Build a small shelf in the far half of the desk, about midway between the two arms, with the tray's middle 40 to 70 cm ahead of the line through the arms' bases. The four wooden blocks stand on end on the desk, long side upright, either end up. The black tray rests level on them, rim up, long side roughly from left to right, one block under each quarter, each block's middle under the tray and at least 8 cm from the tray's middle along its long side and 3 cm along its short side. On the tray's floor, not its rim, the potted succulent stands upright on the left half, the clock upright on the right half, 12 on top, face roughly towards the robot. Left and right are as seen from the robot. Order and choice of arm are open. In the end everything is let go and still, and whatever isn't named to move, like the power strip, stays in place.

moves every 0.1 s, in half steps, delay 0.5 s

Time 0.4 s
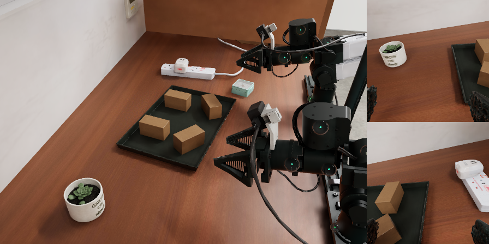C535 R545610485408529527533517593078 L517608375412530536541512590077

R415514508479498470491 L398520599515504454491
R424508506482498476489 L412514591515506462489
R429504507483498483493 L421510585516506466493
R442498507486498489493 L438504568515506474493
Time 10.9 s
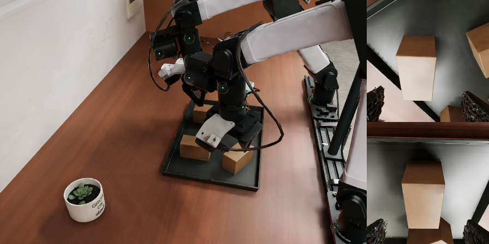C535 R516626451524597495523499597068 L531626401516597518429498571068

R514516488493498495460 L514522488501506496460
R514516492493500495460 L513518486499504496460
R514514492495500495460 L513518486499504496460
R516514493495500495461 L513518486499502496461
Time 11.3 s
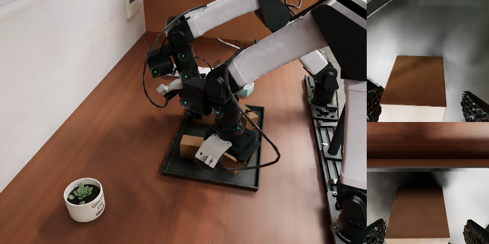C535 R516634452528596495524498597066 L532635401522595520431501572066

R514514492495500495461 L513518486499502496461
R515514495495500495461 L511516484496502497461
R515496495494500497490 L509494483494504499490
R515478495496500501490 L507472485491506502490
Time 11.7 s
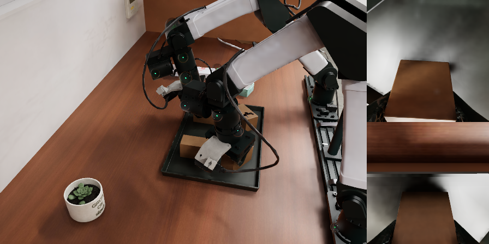C535 R516635452528596495524498597040 L532636401523595521432500573040

R507446497498500510490 L498430487488510508490
R498416500500498520490 L478390498488512520490
R470390507504498542490 L432360514486522542490
R446376514509498561490 L401350520481530557490
R430394526513500570490 L373382517473536568490
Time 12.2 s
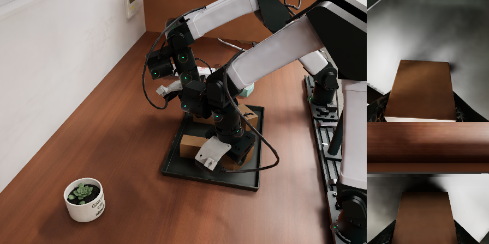C535 R516635452528596495524498597040 L534636400526595519433503574040

R428422535518502568490 L358416510466538571490
R431454542521502563490 L349460500458540570490
R435470545521502561490 L347480494454540571490
R434474549521502561490 L342484497458540573490
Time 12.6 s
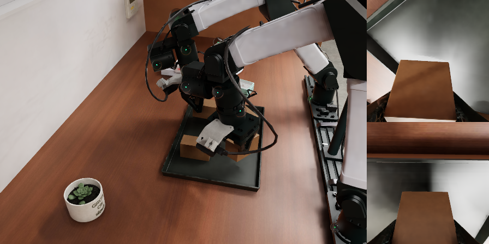C535 R512626452514599495523502597040 L530619400519598508439506579040

R434468551523502561490 L339480500461542578490
R431466552523502563490 L340478498463540579490
R433464555523502563490 L349484490460538574490
R434468559523502561490 L364500478457536567490
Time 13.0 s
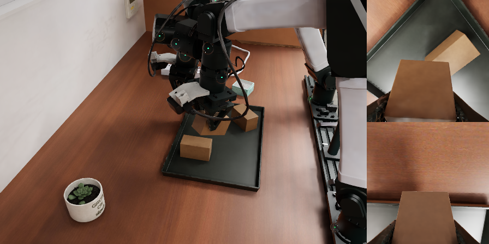C535 R496621455474597502522504597040 L509611404486599494454499589040

R436468559523504559490 L365512471457532565490
R439478556524504555490 L367522469458530563490
R443504552523504549490 L375536474460530560490
R456544549522504535490 L399566477463528548490
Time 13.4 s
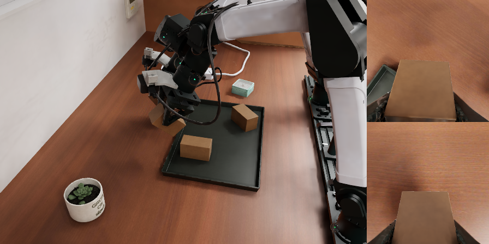C535 R480622458440580508521505598040 L482609411443582496476488596040

R465564544520504524490 L418590483465524536490
R481562537515504515490 L453598491472518517490
R490550531512504510490 L480592496478514506490
R500538524509504506490 L494560499487508502490
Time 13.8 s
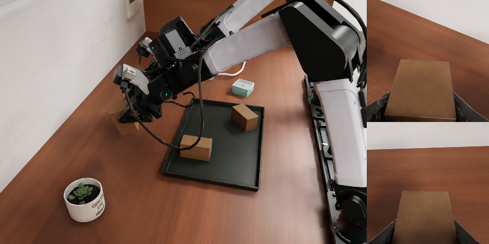C535 R465614464413547514519507598040 L457609412412548503496487599040

R504532521508504501490 L496536497493504503490
R506528522506504499490 L495526495
R507530520505504497490 L497530493
R508530520505504497490 L498528491
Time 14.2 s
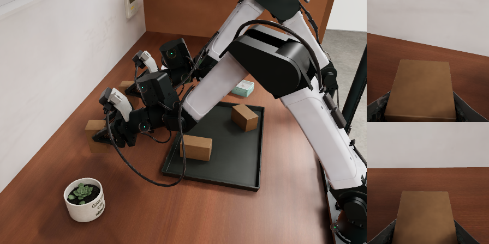C535 R459624467407534517519503598040 L447625410406535507507499600040

R510528520505504495490 L500528490
R510528520503504493490 L500528490495498495490
R510528520503504493490 L500526490495498495490
R510528520503504493490 L500526490495498495490
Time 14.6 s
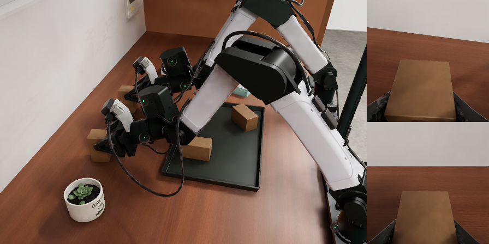C535 R458627467406531517519503598040 L446629411406532508509500600040

R510528520503504493490 L500526490495498495490
R511528518503504493490 L500526490495500495490
R511526516503504493490 L501526492495500495490
R510526512503504493490 L502526490495500495490
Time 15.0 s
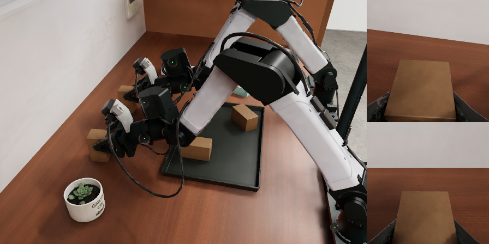C535 R458627468406530517519502598040 L446629411405531509509500600040

R511526508501504492490 L500524490497498495490
R511526508501504494490 L502524490497498495490
R505512505500502498514 L501514494498500498514
R502504502500500500507 L500504500500500500508
R502504500500500498521 L500504498498500498522
R491472492499498506513 L498486500502500502513
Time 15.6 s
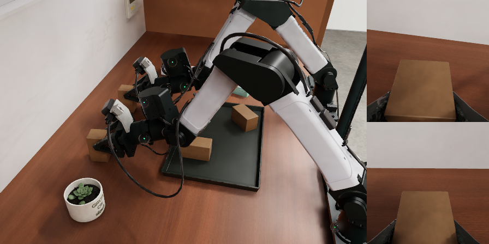C535 R458627469406529518519501598040 L446629411405531509509500600040

R482444486499496514508 L495470503503500505508
R481438484499496516500 L495470503503500507500
R481438484499496516500 L495468503505500507500
R481438484497496516500 L495468503503500507500
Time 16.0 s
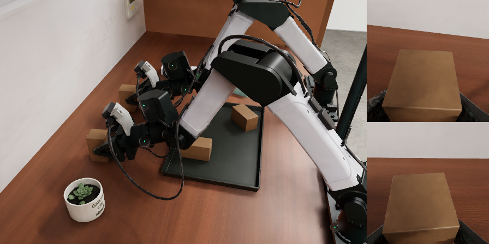C535 R461635471409536520521499598054 L446633411406534508509502600054

R493420484498496512509 L506452501504500503508
R505402485497498507509 L516436501504500499508
R539380479493504495500 L538410501502500488500
R568366472489512484500 L552380504505502483500
R596384463483524472500 L570380509509502471500
R613406462478536467500 L584398518511504461500
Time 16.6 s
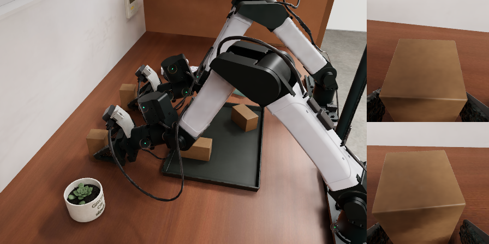C535 R461635471409537520521499598065 L447634411407535508509503600066

R620438466472548462500 L591430525511506451500
R615454471470554464500 L583442534512506449500
R597448469464560473500 L572440538513504452500
R590442466461562480500 L570440542515504452500
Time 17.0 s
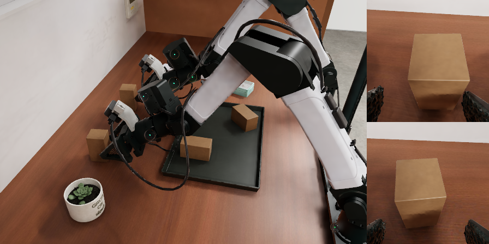C535 R473623468419554522524495597070 L455626407415552504510508599069

R587446461456564484500 L570444542513502452500
R590456454452564483500 L571454542512502449500
R594466446447562480500 L573472542508504447500
R597472441441562479500 L578496539503504442500
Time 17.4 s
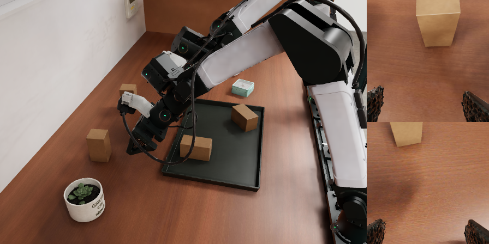C535 R497624464450581531539489592070 L472626405439579501516511598069

R597476437439560480500 L577508535499504443500
R601480440439558480500 L571506536498504447500
R601490450443552479500 L558500535500504457500
R592494454447546480500 L551498534501502464500
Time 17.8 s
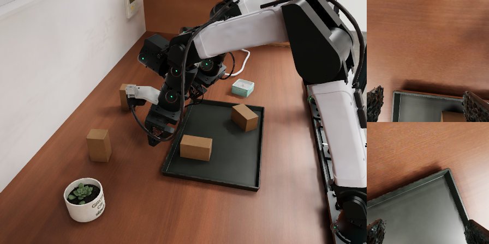C535 R520622461485595528565489575070 L487619407473596500521506598069

R573492459456536486500 L540496528501502472500
R560490462462530487500 L532498526500502478500
R538486471473520493500 L518498522502502488500
R522486480482512497500 L510496520503502494500
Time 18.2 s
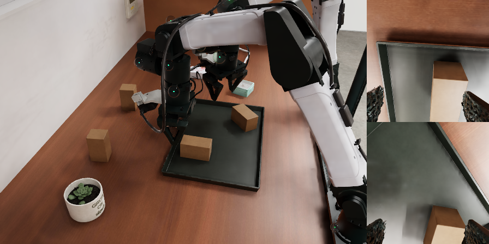C535 R536621454502600504582496557070 L500621408506600493525505597069

R511486486490508500500 L505494515
R510488490492506500500 L503494515
R510488492494506501500 L504496513
R508488491494506501500 L504496513
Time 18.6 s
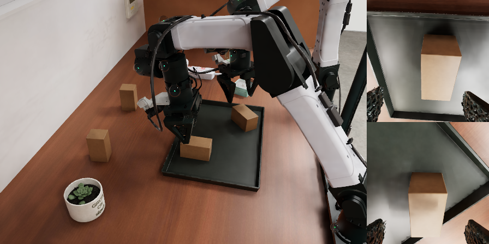C535 R545622450509599486589498545070 L506622409521597491526503596069

R505490495496504501500 L504498509
R505494497 L503498507
hold
hold
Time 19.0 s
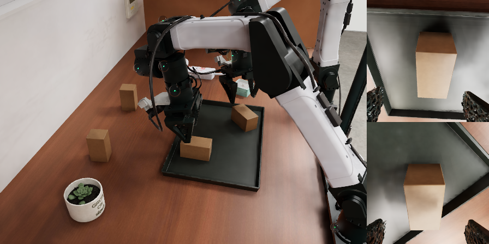C535 R546622449509598483590499544070 L506621410522597492526502597069

hold
hold
R500528500496498497500 L495530493499498496500
R498556498491496496500 L490558488498496491500
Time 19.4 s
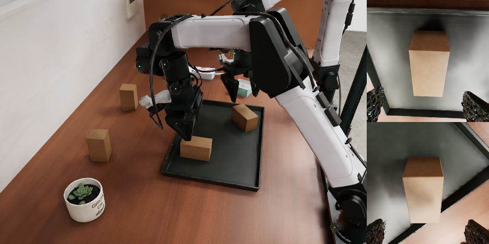C535 R547620448508598481591500542070 L506621411522597493527501596069

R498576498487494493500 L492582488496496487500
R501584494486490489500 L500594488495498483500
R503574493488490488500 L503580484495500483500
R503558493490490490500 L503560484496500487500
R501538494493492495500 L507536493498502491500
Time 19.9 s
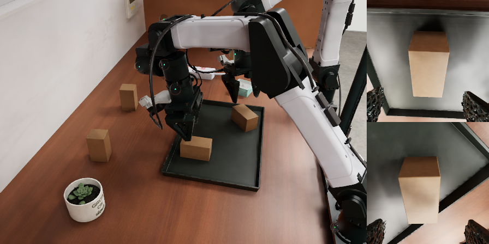C535 R547623448508597479591501541070 L506623412522597493527501596069

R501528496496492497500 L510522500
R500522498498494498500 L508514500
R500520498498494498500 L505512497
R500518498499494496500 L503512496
